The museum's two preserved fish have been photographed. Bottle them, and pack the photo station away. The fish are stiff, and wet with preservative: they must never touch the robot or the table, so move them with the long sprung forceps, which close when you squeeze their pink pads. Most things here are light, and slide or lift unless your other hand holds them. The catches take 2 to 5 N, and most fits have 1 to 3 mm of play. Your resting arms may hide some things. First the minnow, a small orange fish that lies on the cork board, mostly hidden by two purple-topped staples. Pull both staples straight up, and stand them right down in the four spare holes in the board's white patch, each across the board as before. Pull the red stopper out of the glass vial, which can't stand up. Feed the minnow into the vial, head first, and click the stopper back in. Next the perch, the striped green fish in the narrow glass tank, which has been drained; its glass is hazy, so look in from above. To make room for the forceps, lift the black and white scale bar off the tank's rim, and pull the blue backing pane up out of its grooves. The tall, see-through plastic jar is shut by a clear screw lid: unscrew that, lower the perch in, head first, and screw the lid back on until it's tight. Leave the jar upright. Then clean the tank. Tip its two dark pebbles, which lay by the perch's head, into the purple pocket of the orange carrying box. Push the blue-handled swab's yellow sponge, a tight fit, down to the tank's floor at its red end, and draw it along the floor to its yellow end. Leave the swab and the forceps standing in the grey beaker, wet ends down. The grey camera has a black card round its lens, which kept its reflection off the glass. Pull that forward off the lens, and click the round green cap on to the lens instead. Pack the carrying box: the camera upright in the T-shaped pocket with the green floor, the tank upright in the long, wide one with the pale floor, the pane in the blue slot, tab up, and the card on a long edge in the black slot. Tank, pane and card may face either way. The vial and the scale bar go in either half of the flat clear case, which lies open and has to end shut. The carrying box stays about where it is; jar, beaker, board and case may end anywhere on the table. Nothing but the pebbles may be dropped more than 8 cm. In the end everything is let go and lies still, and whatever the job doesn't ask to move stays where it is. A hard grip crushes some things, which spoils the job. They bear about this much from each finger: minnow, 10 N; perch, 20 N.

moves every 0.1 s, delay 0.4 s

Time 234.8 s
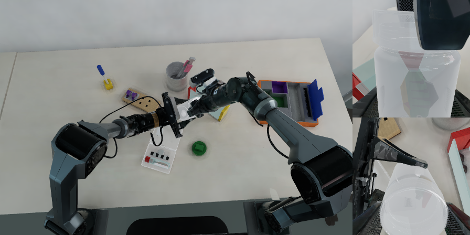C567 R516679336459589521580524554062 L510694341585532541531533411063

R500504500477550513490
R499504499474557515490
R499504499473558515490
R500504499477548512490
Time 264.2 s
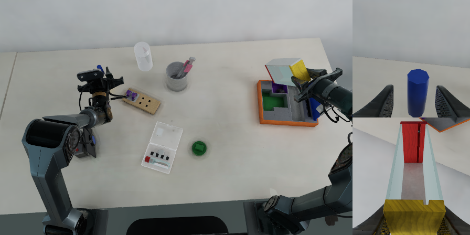C567 R601669361465549580416522450044 L425688379481525595598501520045

L500499500500500500484
L500499500500500500484
hold
hold
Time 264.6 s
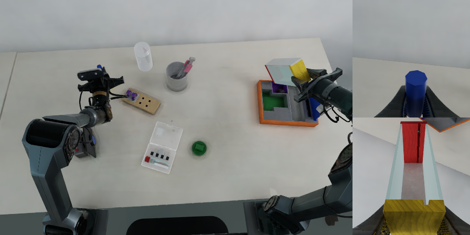C567 R601669361465549580416522450044 L425688379481525595598501519016

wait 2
R498488500500499499490 L500492500
R497475500500498498490 L500485500
R492466499500495491490 L500478500
R488459498502491485490 L498473500
R487465496501489480490 L498480500
R488473494500489478490 L497489500
R494483492498492476490 L497495499
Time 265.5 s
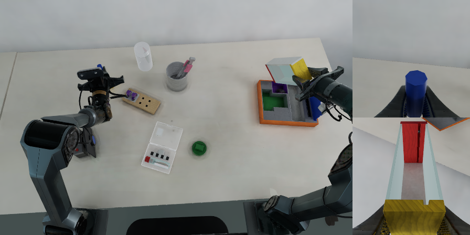C567 R601666361465550579417522449044 L426687379482526595598501518016

R499489491497494475490 L498497499
R505492491497496474490 L497497499
R510494491497497474490 L497497499
R517494492498499473490 L498497500
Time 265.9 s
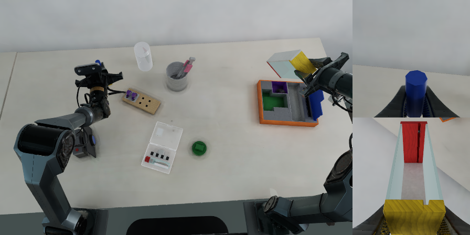C567 R597656359465557575430538439044 L426681379483526595598501518016

R520494493499500472490 L499498500
R524494494500500472490
R526494495501500471490
R527494495501500471490
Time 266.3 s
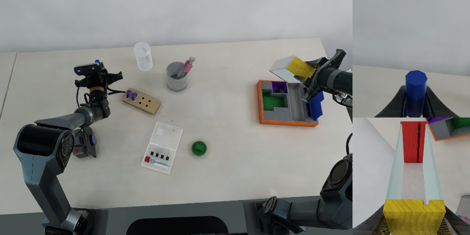C567 R596656355474569568448549430044 L426681379482526595598501518016

R527494495501500471490
R527493497502499471490
R528492498502498471490
R527489501503497470490
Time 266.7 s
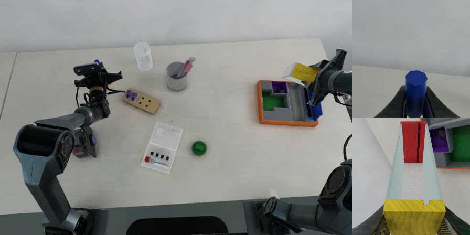C567 R602656352491576564465558426044 L425681379482525595598501519016

R526487502504496470490
R523485505505494470490
R521484507506493470490
R517483509506491471490
